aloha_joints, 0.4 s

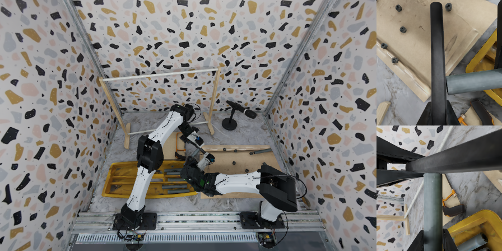R joints 69 100 53 7 50 94, 267 37 138, 90 18 -40, -25 -55 -80, 19. L joints -30 135 132 -88 34 115, 346 5 158, -28 -49 -83, -62 74 -23, 14. Camera -125 66 894, 64 -2 -77, -1 -100 1
[-0.521, 2.351, 2.298, -1.530, 0.599, 2.012, 0.15, 1.203, 1.741, 0.922, 0.123, 0.875, 1.649, 0.20]

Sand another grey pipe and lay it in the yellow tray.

[-0.434, 2.339, 2.275, -1.561, 0.591, 2.011, 0.00, 1.205, 1.746, 0.924, 0.127, 0.877, 1.647, 0.00]
